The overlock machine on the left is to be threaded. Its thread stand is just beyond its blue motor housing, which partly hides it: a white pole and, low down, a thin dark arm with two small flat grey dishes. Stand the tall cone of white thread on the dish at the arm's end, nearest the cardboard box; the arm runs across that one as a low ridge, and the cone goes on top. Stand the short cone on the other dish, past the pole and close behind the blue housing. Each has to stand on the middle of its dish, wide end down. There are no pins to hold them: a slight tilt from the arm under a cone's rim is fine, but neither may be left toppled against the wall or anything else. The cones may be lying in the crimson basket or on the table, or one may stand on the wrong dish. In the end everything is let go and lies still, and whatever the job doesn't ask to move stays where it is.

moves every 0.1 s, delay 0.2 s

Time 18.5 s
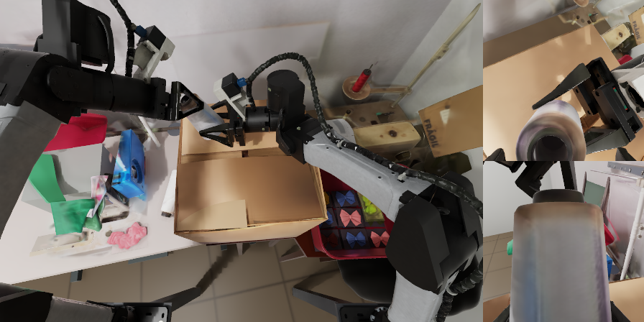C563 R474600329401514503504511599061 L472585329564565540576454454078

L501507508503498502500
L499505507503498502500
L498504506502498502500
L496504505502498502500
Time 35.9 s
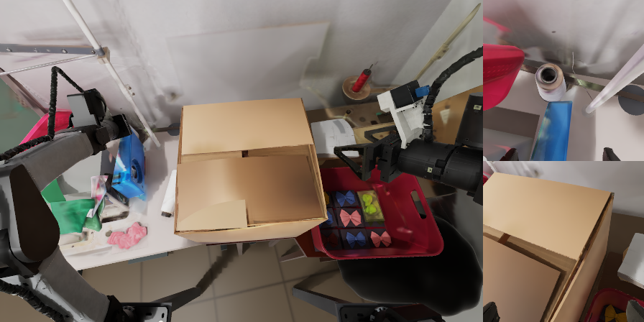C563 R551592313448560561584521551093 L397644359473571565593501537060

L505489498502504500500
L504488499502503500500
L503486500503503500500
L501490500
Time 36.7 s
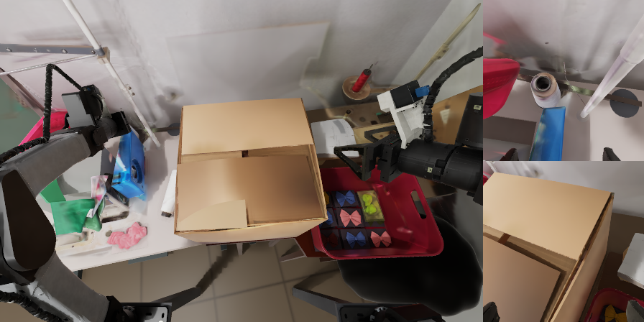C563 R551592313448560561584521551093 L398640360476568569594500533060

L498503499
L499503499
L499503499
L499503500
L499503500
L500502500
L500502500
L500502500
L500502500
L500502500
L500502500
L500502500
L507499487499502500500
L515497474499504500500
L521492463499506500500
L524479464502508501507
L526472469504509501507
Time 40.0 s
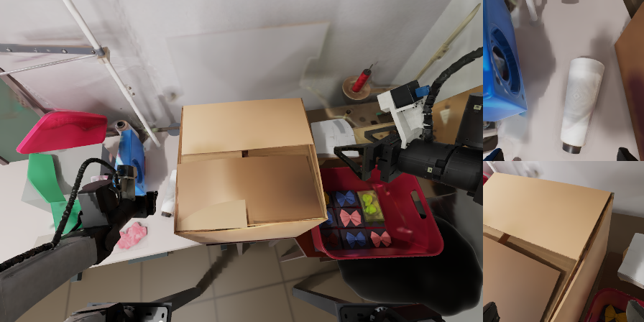C563 R551592313448560561584521551093 L424663305504575567600499495080

L505528498509510500500
L503527501510510501500
L502523504511509501500
L501510509512508501500
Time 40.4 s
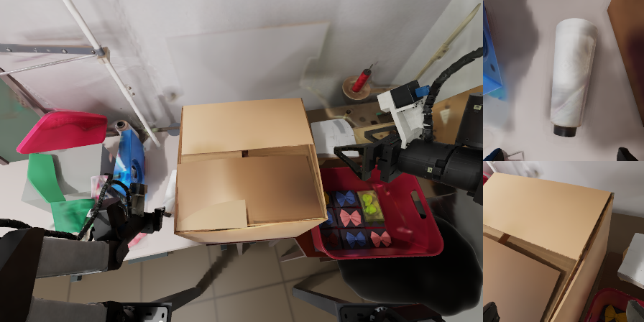C563 R551592313448560561584521551093 L426676299510577564599497488080

L501504512513507501500
L501502512512506501500
L501507507509506501500
L501507505507505501500
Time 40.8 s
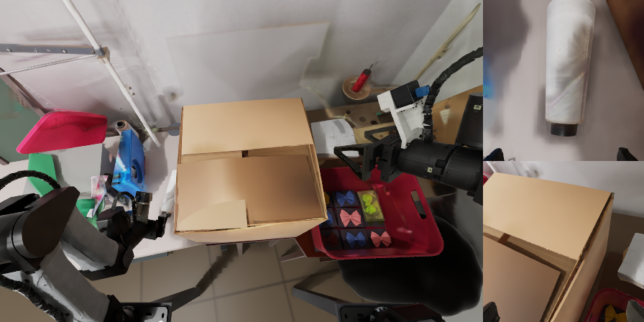C563 R551592313448560561584521551093 L426685298514574566598498482080

L500504507507504501500
L500503507506504500500
L500503505505503500500
L501504503504503500500
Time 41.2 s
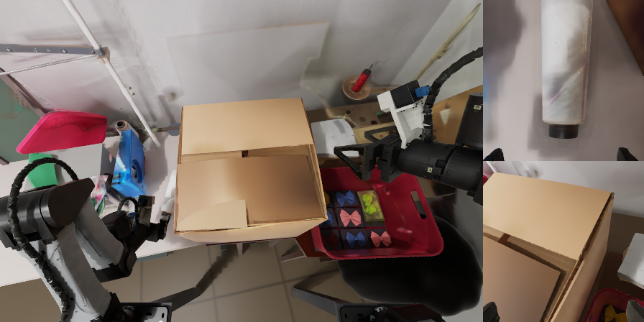C563 R551592313448560561584521551093 L426689297515572568598499479080

L502506501503503500500
L502506501502503500500
L501503501502503499500
L501500502502502499500
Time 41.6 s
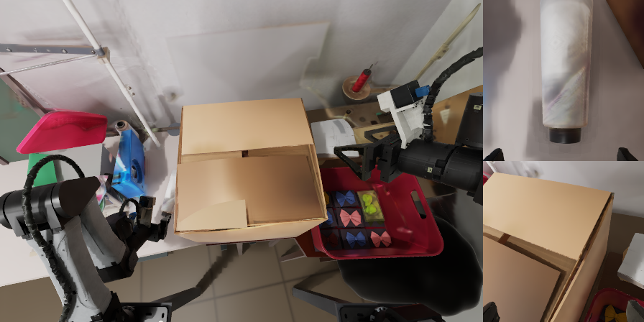C563 R551592313448560561584521551093 L426691298516571569598499478080

hold
L502501499
L502501499
L502501498
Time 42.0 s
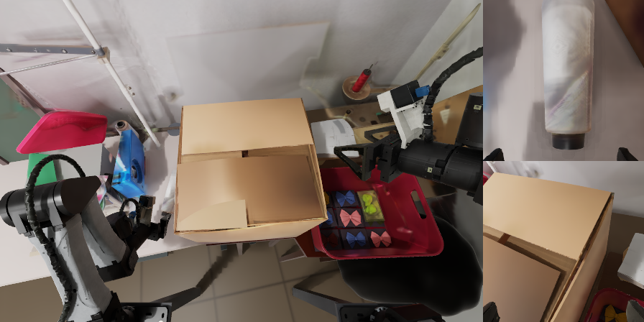C563 R551592313448560561584521551093 L425691299516569570597500477080

L502501499
hold
hold
hold
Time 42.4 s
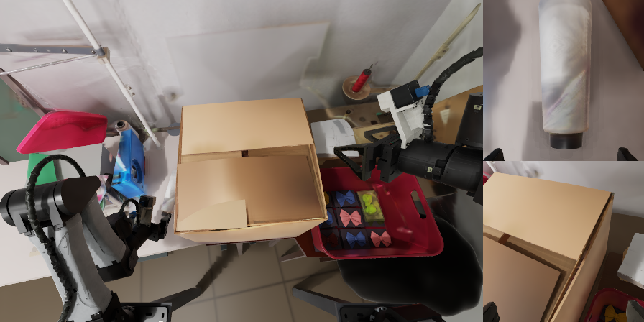C563 R551592313448560561584521551093 L426692299518569570597499476080

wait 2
L504511509
L507521517
L506523518
L506519518
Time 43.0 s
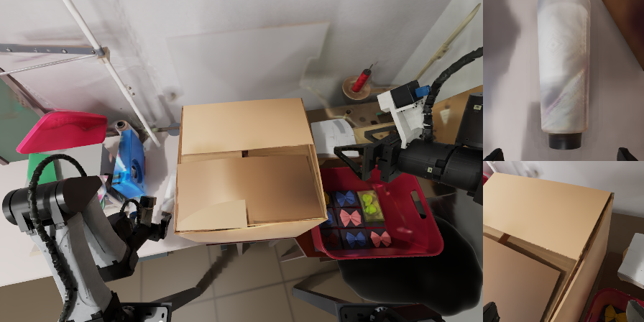C563 R551592313448560561584521551093 L426693299518569570597499475080

L503514515499497501500
L502515513498497501500
L501512508498497500500
L500512504497496500500
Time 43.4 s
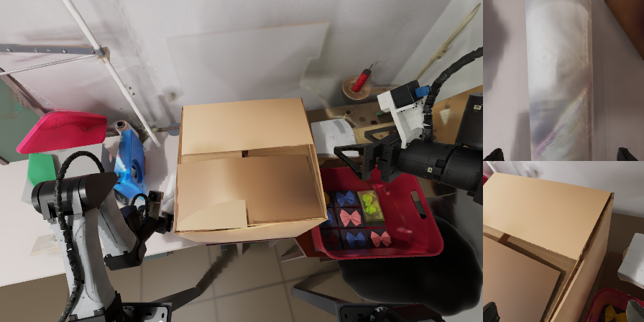C563 R551592313448560561584521551093 L429700308519567571596501473080

L501513501496496500500
L501512503496497500500
L502512502496497500500
L500511503497497499500
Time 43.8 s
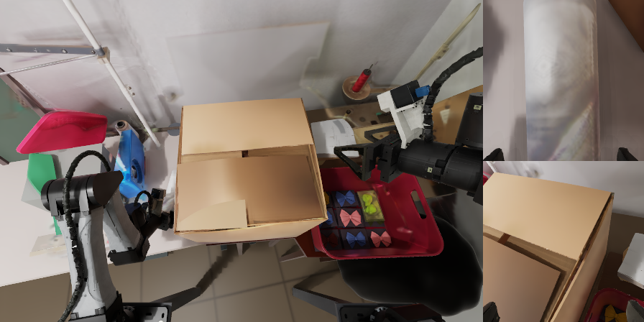C563 R551592313448560561584521551093 L429702309519568571596501474080

L501512501496497499500
L501511500496497499500
L501509499496497500500
L501507497496498500500
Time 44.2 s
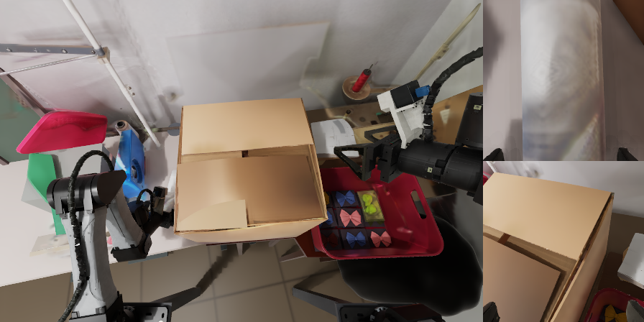C563 R551592313448560561584521551093 L429704312519568571597500474080

L501506496496498500500
L500506495497497500500
L500505496497497500460
L500504496497497500460
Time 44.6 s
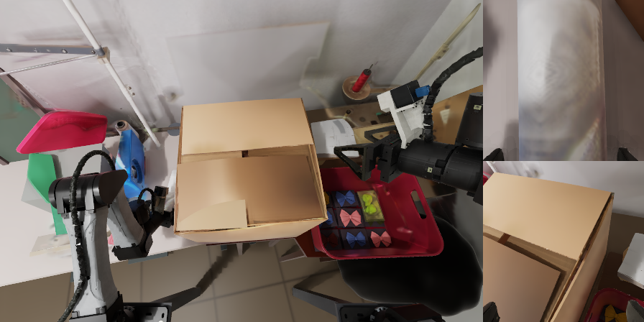C563 R551592313448560561584521551093 L430705312519568571597500474080

L500502498498498500460
L499502499498498500460
L499502499499499500460
L500502499499499500460
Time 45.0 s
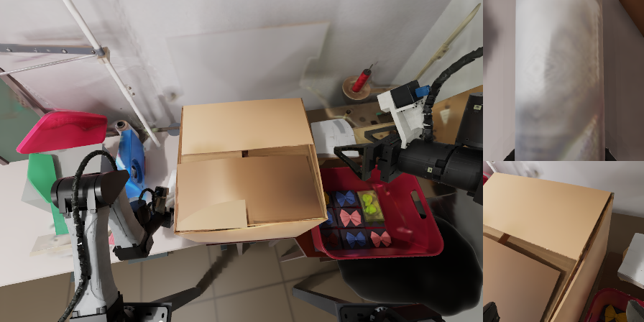C563 R551592313448560561584521551093 L430705312518569570597500475055

L500502498
L500502498
L500502498
L499501499
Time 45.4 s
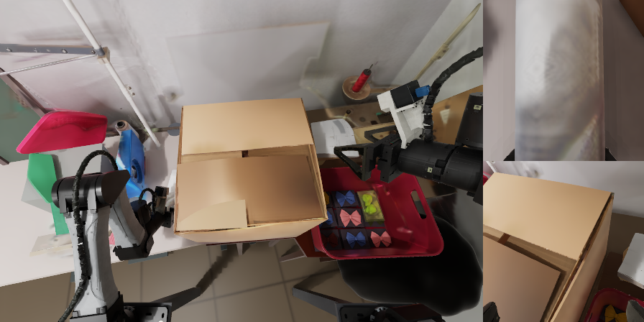C563 R551592313448560561584521551093 L430705312518569570597500476055

L499501499
L499501498
L500501498
L500501499
hold
L499484499498500500490
L499466498496500500490
L499451496490499501490
L500441500487500501490
L501442505485500501490
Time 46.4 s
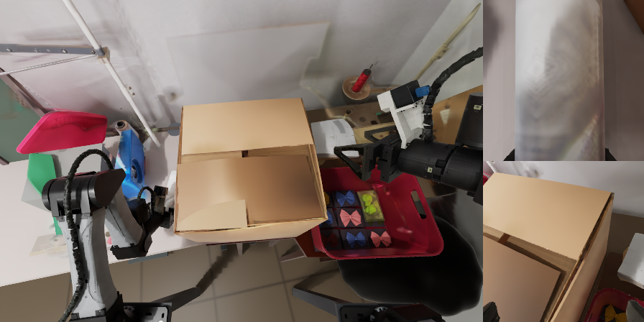C563 R551592313448560561584521551093 L429702309516574565597499477055

L502448502481500501490
L503462491476500501490
L503470482472500502490
L503473479471500502490
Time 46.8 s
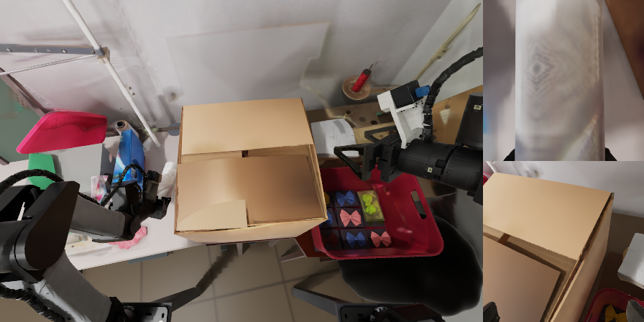C563 R551592313448560561584521551093 L429683311513583554598498479055

L502470482472500503490
L501468487475500503490
L501467489477501504490
L501470489477501504490
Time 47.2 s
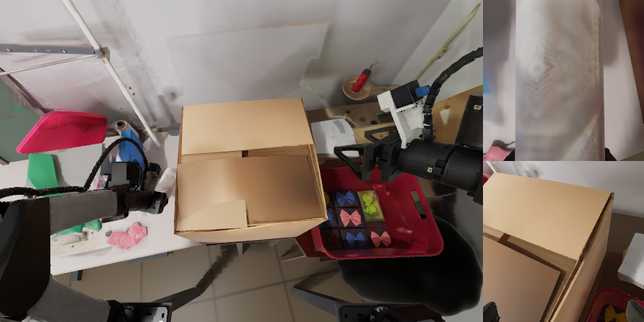C563 R551592313448560561584521551093 L429676306509597523598495481055

L501474488477502505490
L501482486475502505490
L501487484474502505490
L500490482474502506490
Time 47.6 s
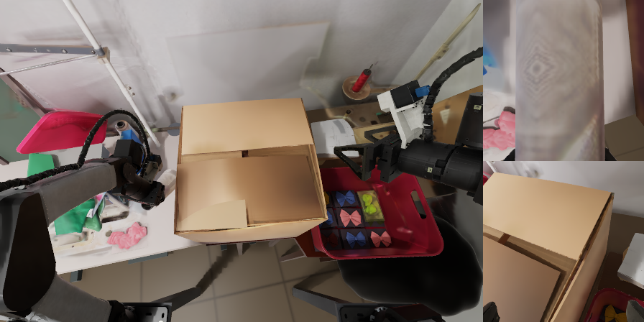C563 R551592313448560561584521551093 L429668306504600504598497481055

L500490483475502506490
L500492484475503507490
L499494484475503507490
L499498483474504508490
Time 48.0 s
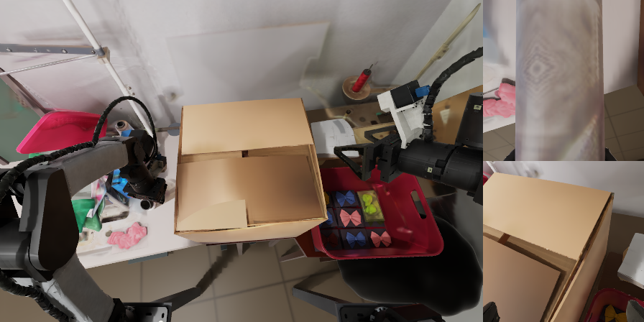C563 R551592313448560561584521551093 L429667304498598478598497479055

L498499481473504508490
L498501480473505508490
L498502480473505508490
L497503480476505508490
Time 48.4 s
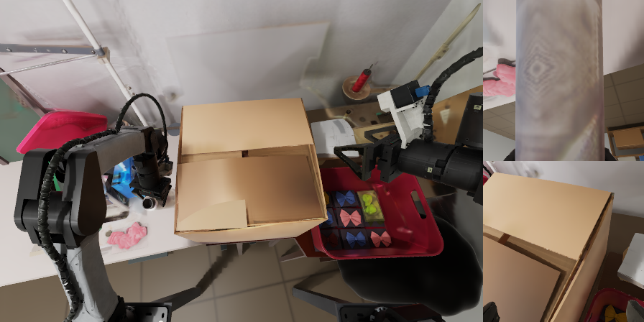C563 R551592313448560561584521551093 L429671303489590457597500475055

L497502482480504506490
L497500483483503505490
L497497486486502504490
L498493489489501503490
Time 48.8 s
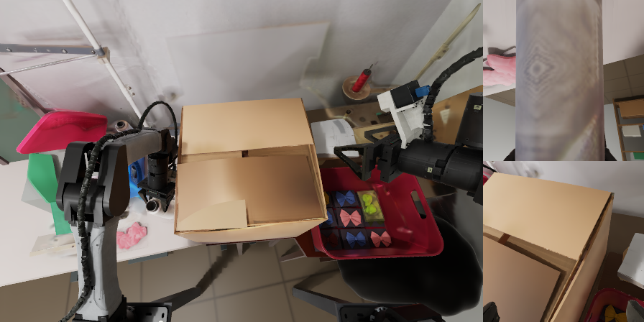C563 R551592313448560561584521551093 L429677300481579442595501470055

L499492489491501502490
L500494490492500501490
L500496490493500501490
L500499490493500501490
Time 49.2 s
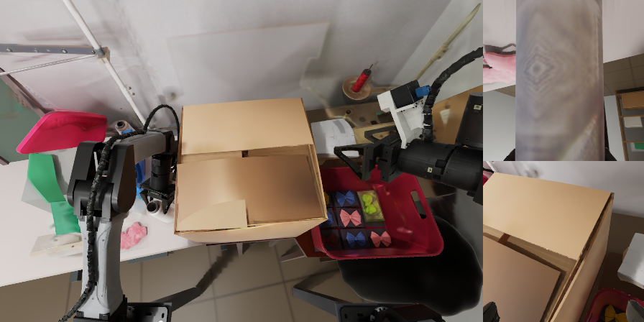C563 R551592313448560561584521551093 L429679300479575438595501469055

L500500490493500501490
L500500490493500501490
L500500491494500501490
L500500490494500500490
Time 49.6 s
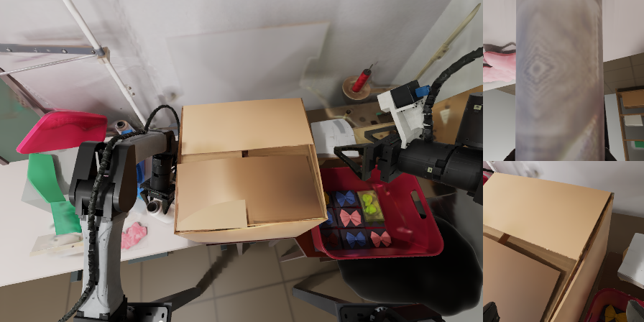C563 R551592313448560561584521551093 L429679300478575437595501469055

L499500490495499500490
L500500490495499500490
L499500491495499500490
L499500491495499500490
L500500492495499500490
L500499494497500500490
L500499497
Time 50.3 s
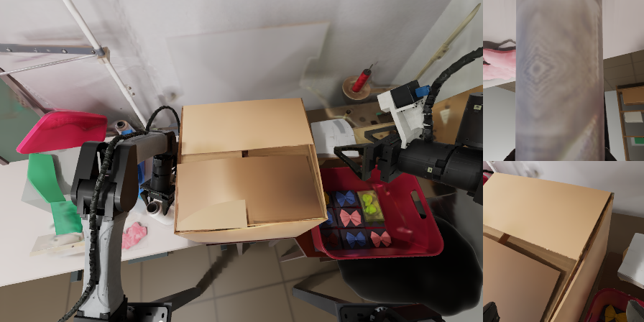C563 R551592313448560561584521551093 L429679298478572435595501469055

hold
hold
L501499502
L501499502
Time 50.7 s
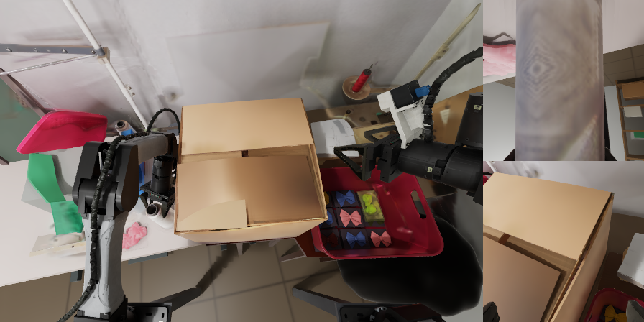C563 R551592313448560561584521551093 L429679297477571433595501469055

L501499502
L501499502
L501499502
L501499502
L501499502
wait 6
L500499501500500500531
L500499501500500500531
L500499502500500500527
hold
hold
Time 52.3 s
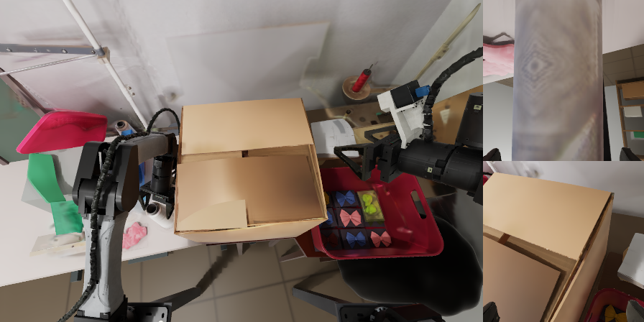C563 R551592313448560561584521551093 L429679297477571433595501469085

hold
hold
L500497498507500497500
L500494499514500495500
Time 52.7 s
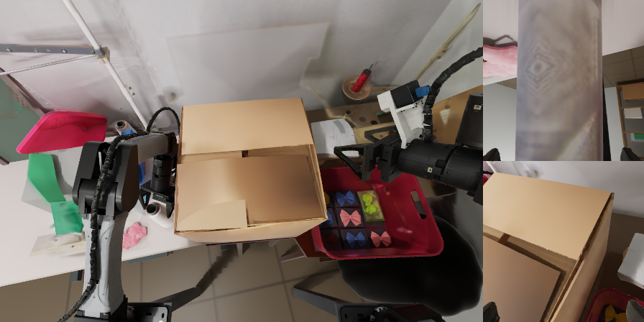C563 R551592313448560561584521551093 L429679298477571434595501469085

L500492501522500493500
L501490513529500491500
L502494518532500490500
L501498519532500489500
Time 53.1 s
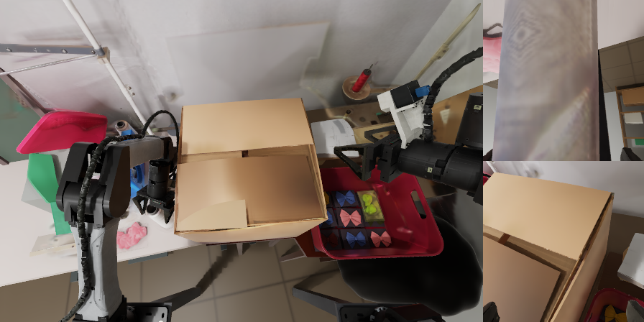C563 R551592313448560561584521551093 L429675293480579442595501469085

L500502518531501489500
L501502519531501489500
L501501522532501490500
L502500524533501490500
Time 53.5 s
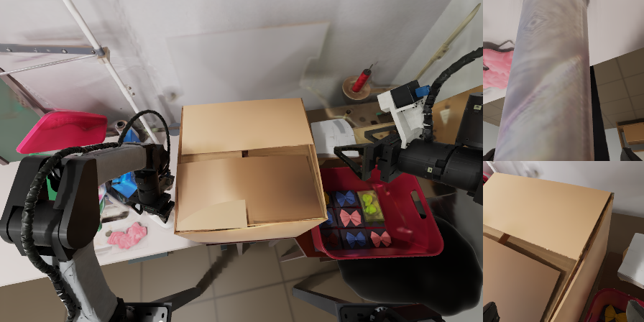C563 R551592313448560561584521551093 L429673292488592463595500470085

L502500525534501490500
L502499525534502490500
L501499527534502490500
L501499528535502490500
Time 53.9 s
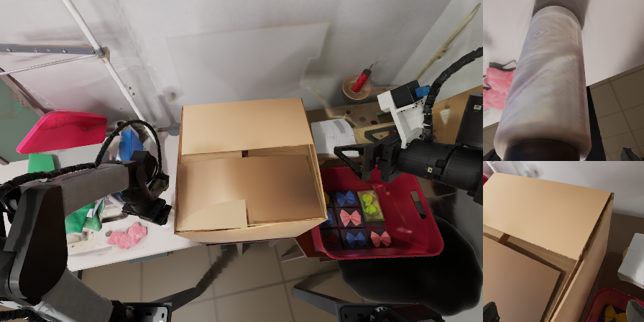C563 R551592313448560561584521551093 L429672291496599486596499471085

L502499529535502490500
L502498529536502490500
L502496532537502491500
L502494533538502491500
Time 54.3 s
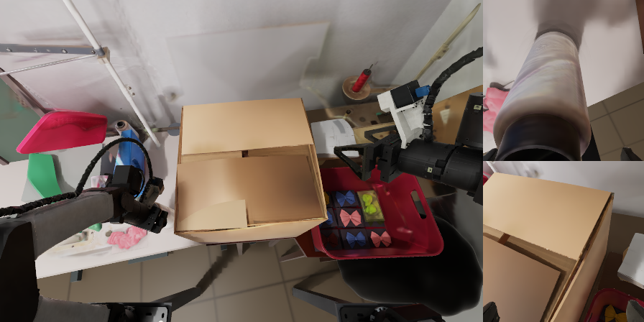C563 R551592313448560561584521551093 L429674289505599510596498471085

L502492534538503491500
L501490535539503491500
L500488535540503492500
L500485535541503493500
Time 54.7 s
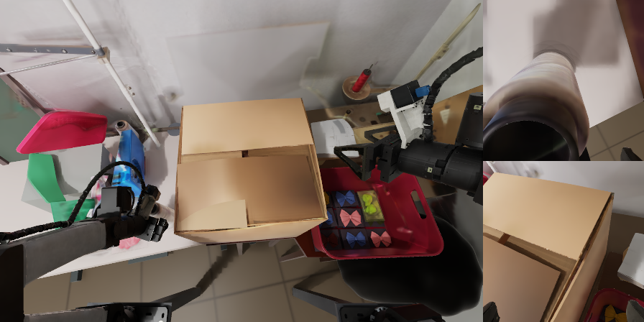C563 R551592313448560561584521551093 L429678288514594532596495472085

L501486536534503496500
L501485537527504498500
L501482539523503500500
L500485534518503501500
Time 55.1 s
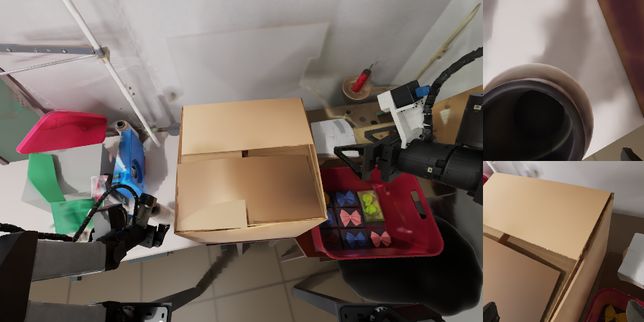C563 R551592313448560561584521551093 L429680289520585549596493472085

L500487527515502501500
L499487523513501501500
L499486520512501501500
L499486518511501501500
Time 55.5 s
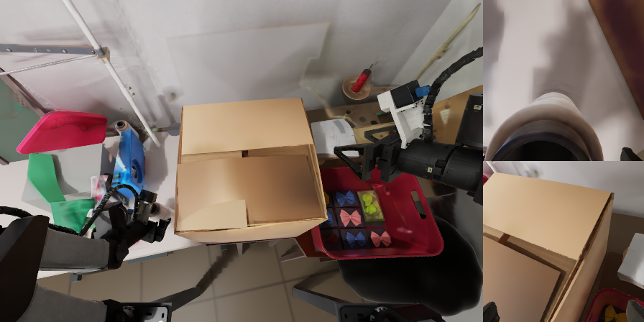C563 R551592313448560561584521551093 L429680294520581555596496471085

L500487517510501501500
L500488516510501501500
L500489515509501501500
L499490512507501500500
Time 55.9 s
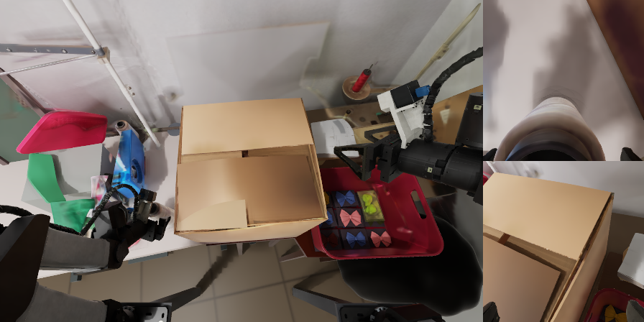C563 R551592313448560561584521551093 L429679295520580557596497471085

L500493508505501500500
L500495506504501500500
L499497504
L499499502
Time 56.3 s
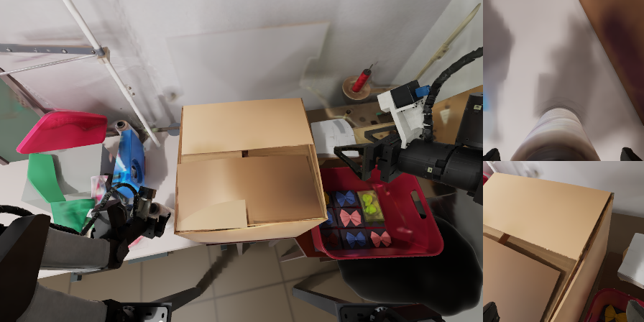C563 R551592313448560561584521551093 L429677298521576562595499470085

hold
L499502498
L500501498
L500501498
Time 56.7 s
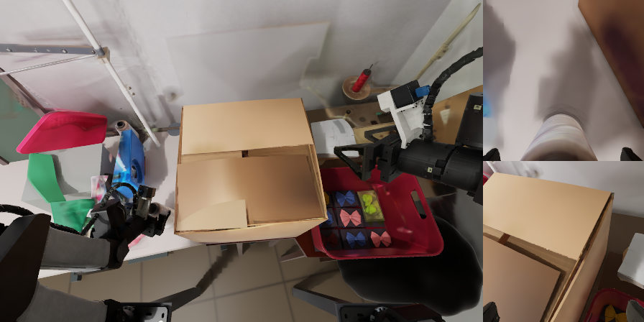C563 R551592313448560561584521551093 L429676299521575563595499469085

L500501498
L500501498
hold
L500501498
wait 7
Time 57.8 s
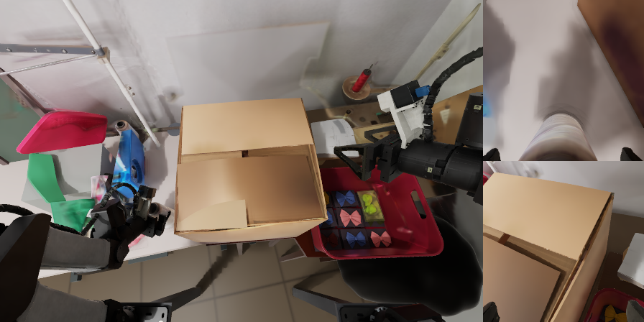C563 R551592313448560561584521551093 L429676299521575563595500469085

hold
hold
L500500501500500500460
L500500501500500500460
L500500500500500500460
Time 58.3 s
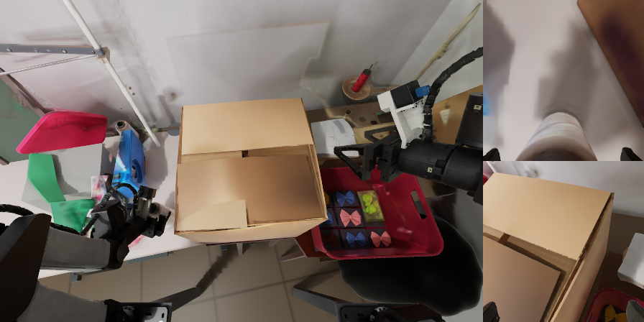C563 R551592313448560561584521551093 L430677299521575562595499469076

L500500500500500500460
L500500500500500500460
L500500500500500500460
L500494500
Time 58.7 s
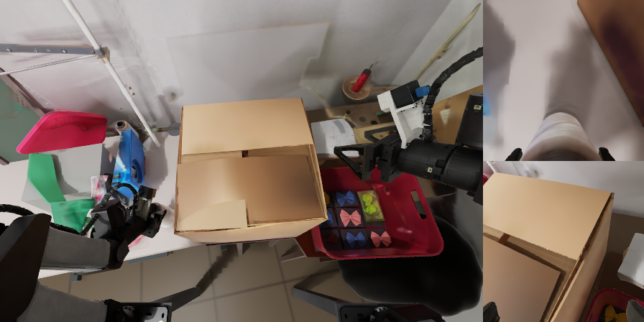C563 R551592313448560561584521551093 L429677299521575563595499469053

L500489500
L500476501
L499463504
L498458523502496501490
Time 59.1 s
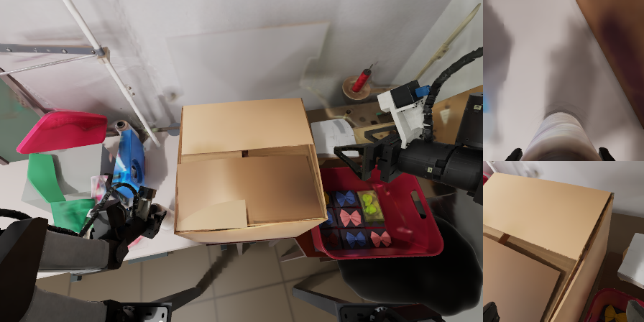C563 R551592313448560561584521551093 L430675297521577560595498469053

L497461540500492501490
L495472550498488501490
L495480550497486500490
L493488547497484500490
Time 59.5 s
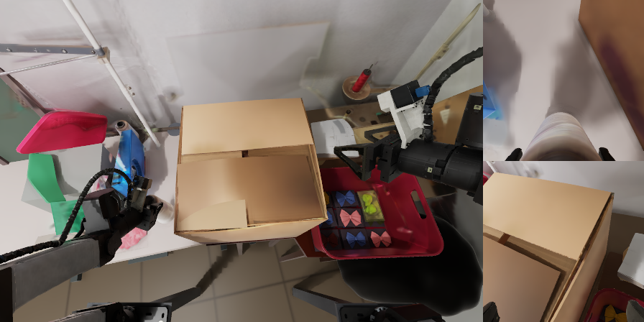C563 R551592313448560561584521551093 L430663306519576562596500471053

L493493533498486500490
L493488536500486501490
L492484542502486501490
L493481553503485501490
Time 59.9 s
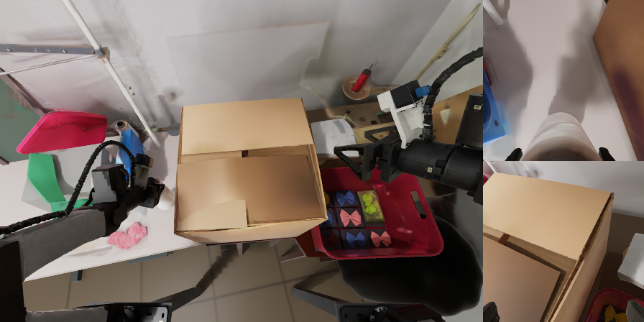C563 R551592313448560561584521551093 L429663315513580559598498481053

L493481544505487501490
L493481543505487501490
L493483543504486501490
L494482552503485501490
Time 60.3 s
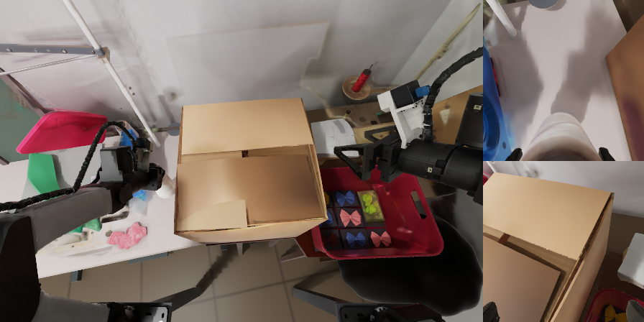C563 R551592313448560561584521551093 L428660327506580559600499491053

L495482543505487501490
L494480542506487501490
L493481542505486502490
L493481551505484502490
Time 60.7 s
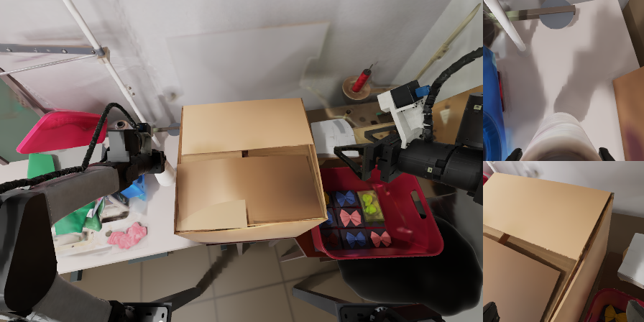C563 R551592313448560561584521551093 L428658339501581559600499501053

L494481543506487502490
L494480542506487501490
L493481542506486501490
L493480548506485502490
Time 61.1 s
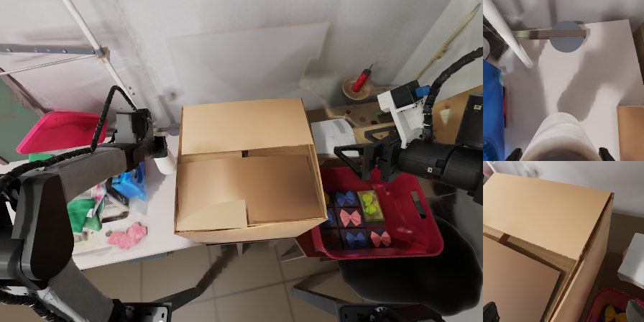C563 R551592313448560561584521551093 L428657349495580559600500509053

L494481540506487502490
L495481534506488502490
L494482530506489502490
L493483530506489502490
